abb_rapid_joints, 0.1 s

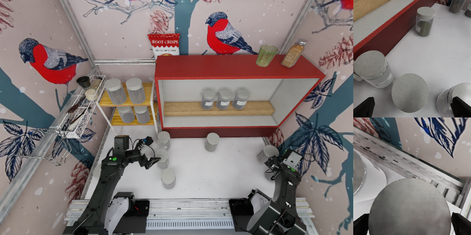R joints -42 49 29 -34 11 15, 154 -490 111, 29 -54 -79, -87 -49 1, 91. L joints -1 51 37 -36 48 40, 226 179 193, 43 -74 -51, -86 -51 1, 92. Camera -123 66 883, 65 0 -76, -1 -100 0
T_ROB_R: MoveAbsJ [-41.9,49.1,28.7,-33.6,11.4,15.0], vmax, fine, tool0;
T_ROB_R: g_MoveTo 90.8;
T_ROB_L: MoveAbsJ [-0.6,50.5,37.3,-36.0,47.8,40.1], vmax, fine, tool0;
T_ROB_L: g_MoveTo 91.8;

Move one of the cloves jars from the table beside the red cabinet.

T_ROB_R: MoveAbsJ [-42.7,52.4,25.1,-24.3,10.1,13.6], vmax, fine, tool0;
T_ROB_R: g_MoveTo 91.8;
